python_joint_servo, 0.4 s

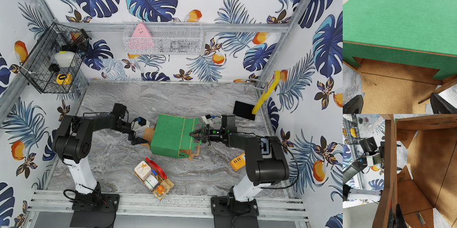R joints 4 95 38 8 -71 42, 297 -122 116, 14 96 -25, -4 -25 -97, 3. L joints -9 110 58 -22 55 71, 329 109 54, 2 -83 -56, -100 -2 0, 91. Camera -116 -43 903, 56 3 -83, 3 -100 -1
right.servo_j([0.071, 1.658, 0.656, 0.138, -1.240, 0.728])
right.gripper.move(0.003)
left.servo_j([-0.166, 1.927, 1.020, -0.384, 0.956, 1.239])
left.gripper.move(0.091)

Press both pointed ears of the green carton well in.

right.servo_j([0.070, 1.661, 0.652, 0.139, -1.239, 0.728])
right.gripper.move(0.000)
left.servo_j([-0.242, 2.067, 1.197, -0.539, 0.943, 1.360])
left.gripper.move(0.092)
